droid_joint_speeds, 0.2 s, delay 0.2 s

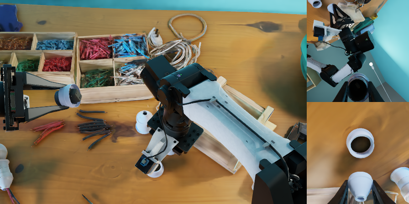R joints 33 140 125 -72 0 -110, 408 -46 41, 4 2 -100, 61 79 5, 38. L joints 1 92 76 -31 68 -105, 377 157 270, 26 -92 -28, 87 10 47, 32. Camera 30 18 792, 55 -3 -84, 1 -100 4

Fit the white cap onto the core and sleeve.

[-0.02, -0.61, -0.56, 0.96, -0.87, -0.11, 0.71, 0.00, 0.00, 0.00, 0.00, 0.00, 0.00, 0.77]
